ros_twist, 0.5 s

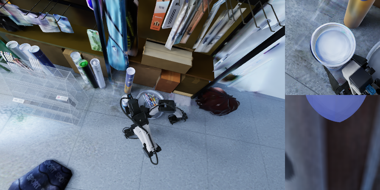R 255 253 90, 71 70 -7, 70 -71 4, 64. L 177 252 290, 66 6 -75, 8 -100 0, 0. Camera -112 366 1193, 35 -24 -91, -29 -95 14

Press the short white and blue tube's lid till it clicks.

right_twist: {linear: {x: 0.000, y: 0.000, z: -0.003}, angular: {x: -0.01, y: 0.02, z: 0.00}}
right_gripper: {position: 0.092}
left_twist: {linear: {x: 0.000, y: 0.000, z: 0.000}, angular: {x: 0.00, y: 0.00, z: 0.00}}
left_gripper: {position: 0.090}
